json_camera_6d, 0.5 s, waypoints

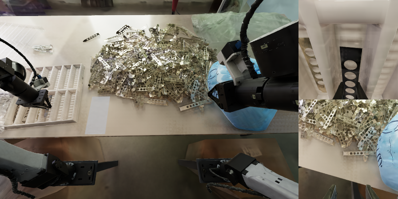R 197 -20 349, -14 -6 99, 96 -26 12, 40. L -484 33 575, 1 52 85, 99 -9 5, 17. Camera 568, 0 -42 -91
{"right": {"position": [0.197, -0.020, 0.349], "rotation": [-0.246, -0.965, -0.091, 0.959, -0.256, 0.123], "gripper": 0.040}, "left": {"position": [-0.484, 0.033, 0.575], "rotation": [-0.106, -0.849, 0.517, 0.994, -0.094, 0.051], "gripper": 0.017}}

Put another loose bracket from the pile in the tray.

{"right": {"position": [0.197, -0.020, 0.349], "rotation": [-0.247, -0.965, -0.091, 0.959, -0.257, 0.122], "gripper": 0.040}, "left": {"position": [-0.484, 0.038, 0.585], "rotation": [-0.106, -0.840, 0.532, 0.994, -0.096, 0.046], "gripper": 0.002}}
